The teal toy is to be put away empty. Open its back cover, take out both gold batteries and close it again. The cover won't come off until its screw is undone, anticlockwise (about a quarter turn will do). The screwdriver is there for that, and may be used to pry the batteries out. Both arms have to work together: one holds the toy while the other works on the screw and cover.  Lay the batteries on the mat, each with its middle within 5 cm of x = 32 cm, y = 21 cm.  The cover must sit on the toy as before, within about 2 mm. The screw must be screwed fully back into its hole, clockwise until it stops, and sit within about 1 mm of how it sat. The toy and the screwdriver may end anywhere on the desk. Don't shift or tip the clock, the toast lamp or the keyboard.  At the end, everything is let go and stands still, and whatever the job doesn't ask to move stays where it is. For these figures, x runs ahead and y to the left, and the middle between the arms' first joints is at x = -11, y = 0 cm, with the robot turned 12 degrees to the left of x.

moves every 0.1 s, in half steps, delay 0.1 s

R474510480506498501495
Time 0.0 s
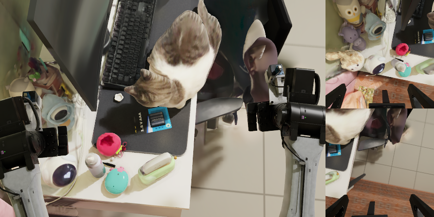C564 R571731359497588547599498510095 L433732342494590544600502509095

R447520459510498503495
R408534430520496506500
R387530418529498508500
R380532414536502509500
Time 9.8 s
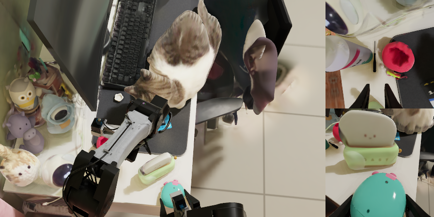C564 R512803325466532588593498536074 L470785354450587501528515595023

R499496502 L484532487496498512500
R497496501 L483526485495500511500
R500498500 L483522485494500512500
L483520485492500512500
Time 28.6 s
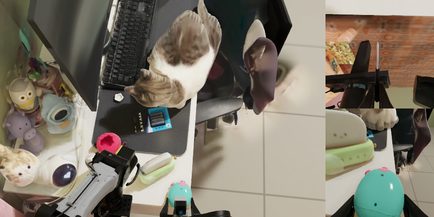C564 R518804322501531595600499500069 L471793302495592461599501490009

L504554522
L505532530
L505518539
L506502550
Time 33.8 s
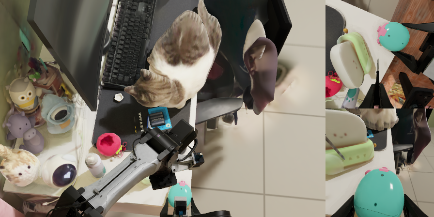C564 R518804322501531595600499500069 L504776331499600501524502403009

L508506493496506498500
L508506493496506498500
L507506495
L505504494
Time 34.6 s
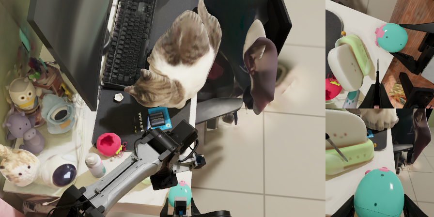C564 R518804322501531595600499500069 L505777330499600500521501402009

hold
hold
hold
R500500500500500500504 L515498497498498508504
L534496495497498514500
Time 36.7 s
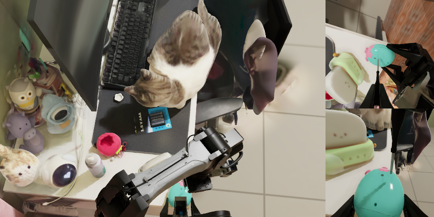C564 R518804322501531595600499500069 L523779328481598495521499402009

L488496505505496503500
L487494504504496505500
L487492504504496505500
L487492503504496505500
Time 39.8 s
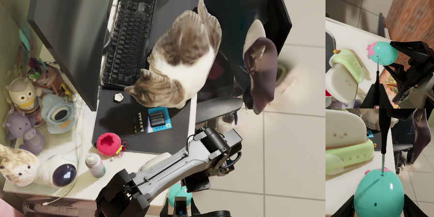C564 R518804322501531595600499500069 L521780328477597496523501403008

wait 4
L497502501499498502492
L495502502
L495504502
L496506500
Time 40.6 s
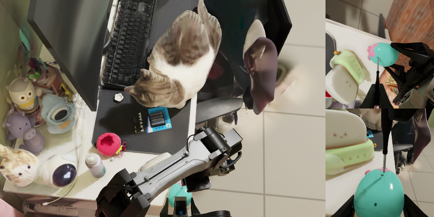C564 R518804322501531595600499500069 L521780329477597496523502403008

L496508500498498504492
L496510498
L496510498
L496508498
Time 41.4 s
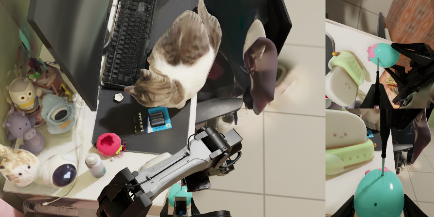C564 R518804322501531595600499500069 L521782329476597495523501403008

L496506498
L496506498
L496506498
L496506498
L496506498
L496506498
L496504498
L496504498
L498504499
L498504499
L498504499
L498504499499510502492
L499506497499520502492
L497506496499536502492
L498506495497548501492
L497506496499550502492
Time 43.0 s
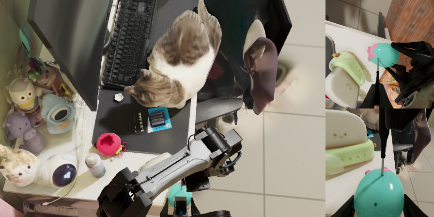C564 R518804322501531595600499500069 L521782329476597496517500402008

L497506496499546502492
L497508496499534502492
L496508498499522502492
L499508497499516502492
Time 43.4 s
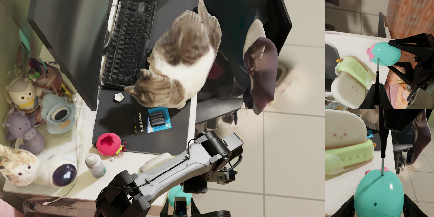C564 R518804322501531595600499500069 L521782329476597500501501400008

L499508497499512502492
L499506497499510502492
L496506498499508502492
L497506496499508502492
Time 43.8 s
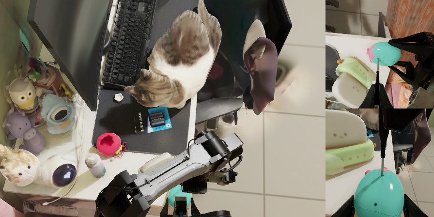C564 R518804322501531595600499500069 L521782329476597501498500400008

L499506497499508502492
L499506497499508502492
L499506497499508502492
L499506497499508502492
L497506496501506503492
L497506496
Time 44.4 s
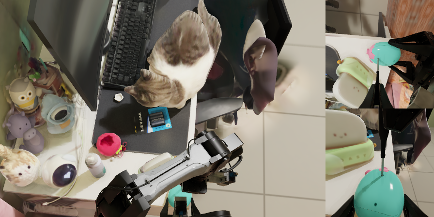C564 R518804322501531595600499500069 L521782329476597501497500400008

L498506499499486502492
L497506501499466502492
L498506499499436502492
L496506503499410502492
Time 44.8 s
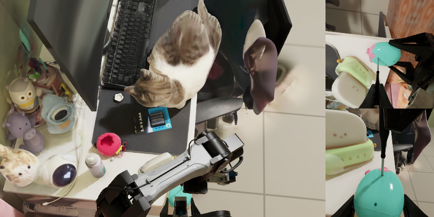C564 R518804322501531595600499500069 L521782329475597500503501400008

L496506503497394501492
L496506503497386501492
L498506499497400501492
L498506499499416502492
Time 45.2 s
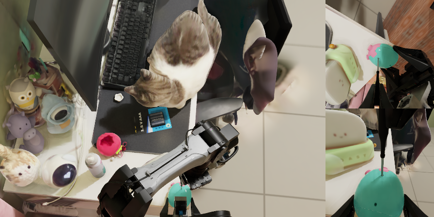C564 R518804322501531595600499500069 L520782330479597488548500412008

L499506497500444504492
L500506496500466504492
L500506496498482504492
L499506497499490502492
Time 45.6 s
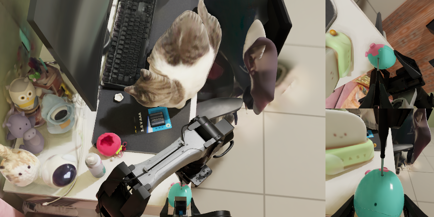C564 R518804322501531595600499500069 L520782330483597483570500429008

L499506497499494502492
L498506499
L498506499
L498506499
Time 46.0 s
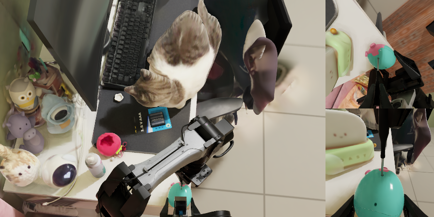C564 R518804322501531595600499500069 L520782330483597483572501430008

L498506499
L498506499
L498506499
L498506499
L498506499
L498506499499478502492
L497506501499456502492
L496506500497426501492
L493506501497406501492
L495506497499392502492
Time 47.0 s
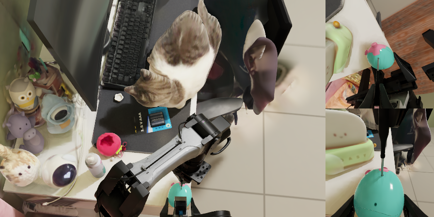C564 R518804322501531595600499500069 L520782330487597479585500447008

L495506497498386504492
L497508496500398504492
L497508496500412504492
L499508497499442506492
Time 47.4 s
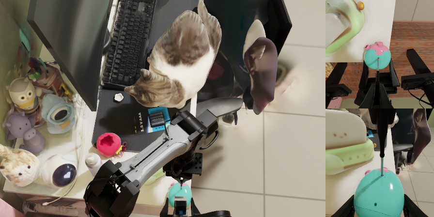C564 R518804322501531595600499500069 L519782330501597475600498495008

L499508497499466506492
L499502497500482504492
L499498497500490504492
L498490499500494504492
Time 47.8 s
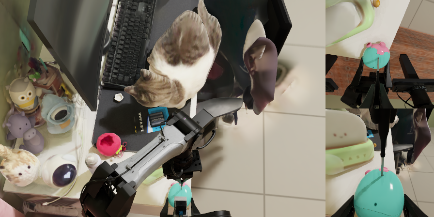C564 R518804322501531595600499500069 L519781330504597475599499513008

L498482499
L498482499
L496482498
L496482498
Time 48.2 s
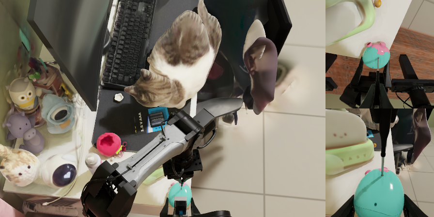C564 R518804322501531595600499500069 L519781330503597474599500514008

L496482498
L497482496
L497482496
L496482498
L497484501
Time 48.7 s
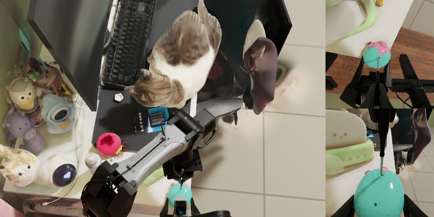C564 R518804322501531595600499500069 L518781330502596474599502515008

L503486504
L504490505
L505494503
L504494502
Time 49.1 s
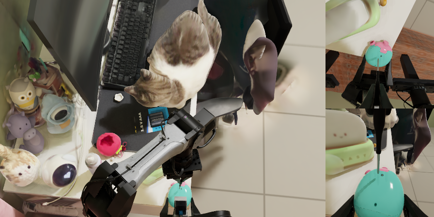C564 R518804322501531595600499500069 L518780330501597474599503515008

L504494502
L504496502
L504496502
L504496502
L504496502
L504496502
L504496502
L504496502
L504496502
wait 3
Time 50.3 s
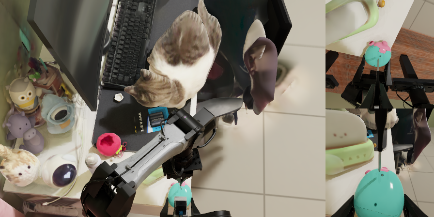C564 R518804322501531595600499500069 L518780330502597475599502515008

hold
L507500495499534497492
L513500491499568497492
L511502492498564499492
L498516490495544506492
L483530494491522513492
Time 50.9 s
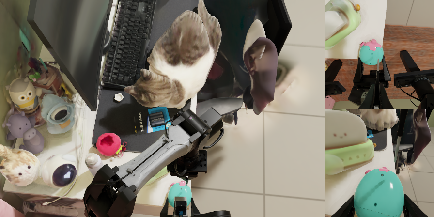C564 R518804322501531595600499500069 L523776330503598479600496493008

L479532496491510513492
L482530500491506513492
L486528502492504512492
L486528502492502512492
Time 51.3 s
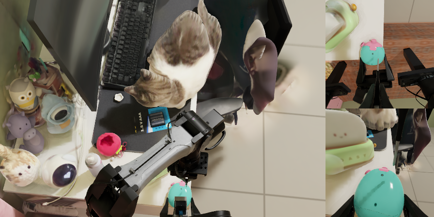C564 R518804322501531595600499500069 L522777330500598478599497487008

L487526500493502510492
L487524500493502510492
L487524500493502510492
L487524500493502510492
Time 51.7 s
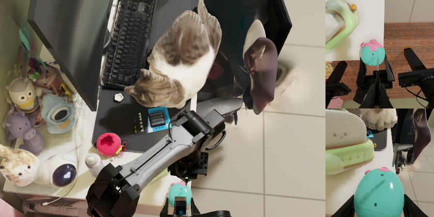C564 R518804322501531595600499500069 L522777330499598478599498487008

L487520500494500508492
L489512499495500506492
L492504498
L497502496
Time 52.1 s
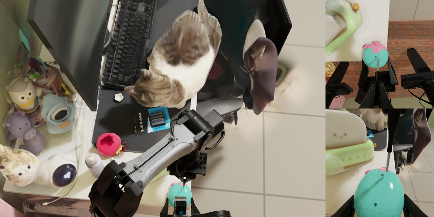C564 R518804322501531595600499500069 L521780330496597476599501486008

hold
hold
hold
hold
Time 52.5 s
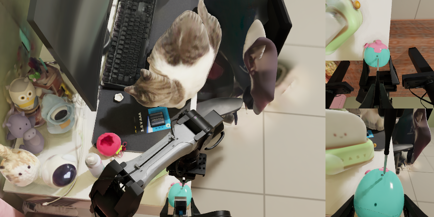C564 R518804322501531595600499500069 L520780330495597475599501486008

hold
L500500504
L497502505
L497504505500498500492
L497506505
L498508504497498501492
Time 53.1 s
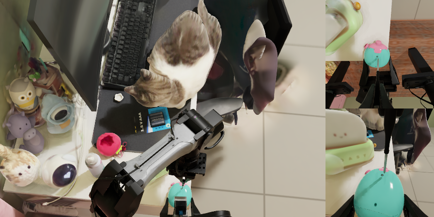C564 R518804322501531595600499500069 L520780330495597475599501486008

L499510502
L499510502
L499506502
L499506502499498502492
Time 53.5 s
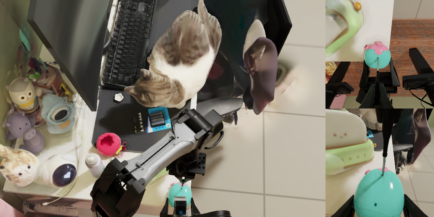C564 R518804322501531595600499500069 L520782331494596474599502487008

L500510500
L500510500
L499506502
L499506502
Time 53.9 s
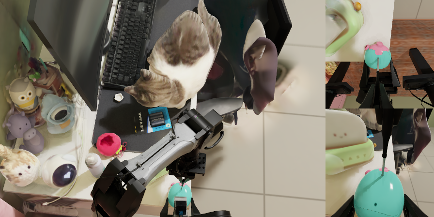C564 R518804322501531595600499500069 L520782331494596473599503487008

L499508502
L500506500
L500506500
L499506502
L499506502
L500506500
L500506500
L500506500
L500506500
L500506500
L499506502498490499492
L499506502497482501492
L496506503500468500492
L497506501500458500492
L497506501502450501492
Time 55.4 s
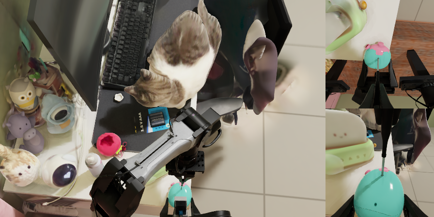C564 R518804322501531595600499499069 L519782331497596472600502497008

L497506501501446503492
L499506502501452503492
L500506500501460503492
L500506500501474503492
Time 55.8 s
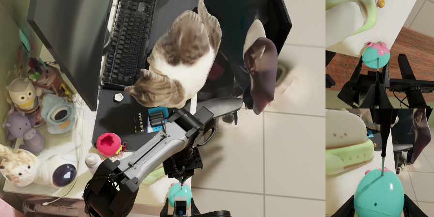C564 R518804322501531595600499499069 L519782331504596471598502521008

L500506500502484501492
L500506500502492501492
L500506500
L500508500
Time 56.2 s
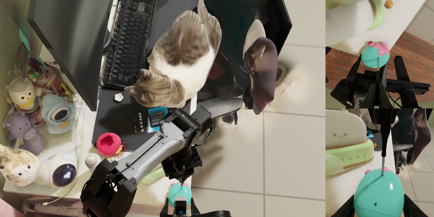C564 R518804322501531595600499499069 L519782331506596472595503530008

L500506500
L500506500
L500506500
L500506500
L500506500
L500506500
L500506500
L500506500
L500506500502490501492
L498506499502478501492
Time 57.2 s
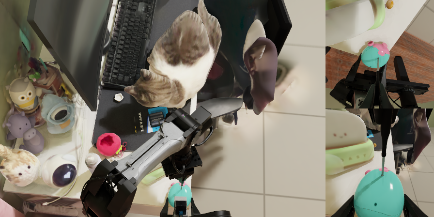C564 R518804322501531595600499499069 L519782331506596472595503531008

L498506499502462501492
L496506498504448502492
L498508499501450503492
L498508499501454503492
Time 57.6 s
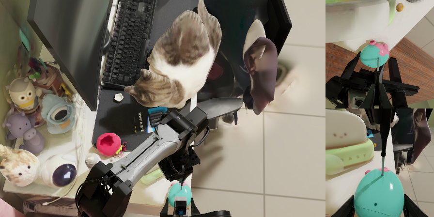C564 R518804322501531595600499499069 L518782331512596474588502547008

L500508500501470503492
L500508500501482503492
L500508500501492503492
L500508500
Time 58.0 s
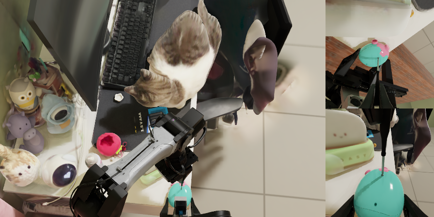C564 R518804322501531595600499499069 L518782331515596476580503560008

L500508500
L500508500
L500508500
L500508500
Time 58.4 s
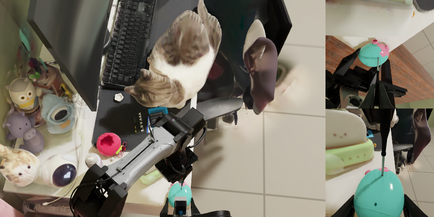C564 R518804322501531595600499499069 L518782331515596476579503561008

L500508500
L500508500
L500508500
L500508500
L500508500
L500508500502522501492
L502508501502542501492
L504510502502574501492
L504510502504600502492
L504508502504618500492
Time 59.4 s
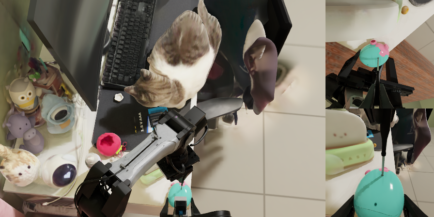C564 R518804322501531595600499499069 L519782331511595472589503546008

L503508499506626501492
L501506498504612500492
L499506497504598500492
L499508502503566499492
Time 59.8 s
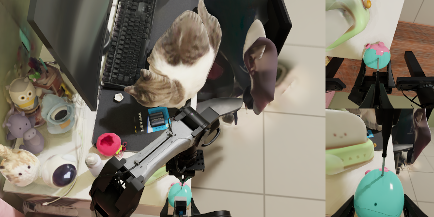C564 R518804322501531595600499499069 L520782331496596471600503496008

L499508502502542501492
L498508504502526501492
L499508502504518502492
L499508502503514504492
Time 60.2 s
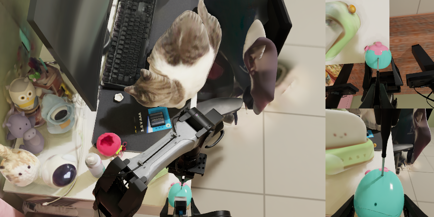C564 R518804322501531595600499499069 L520782331493596472597501478008

L499508502503512504492
L499508502503510504492
L499508502503510504492
L499508502503510504492
